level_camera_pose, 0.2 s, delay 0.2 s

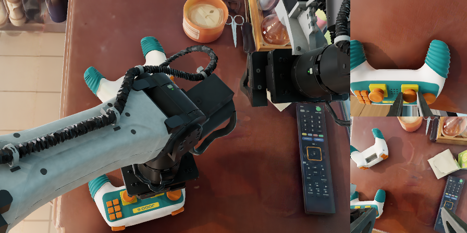R 178 500 306, -22 89 39, 97 15 19, 89. L 15 638 194, -1 100 -3, 96 2 29, 19. Camera 703, 6 89 44, 100 -7 0
R545625327478589539597515519089 L504659299499600497596502529019

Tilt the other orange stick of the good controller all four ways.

R545625327478589539597515519090 L505659300493597523596500529012
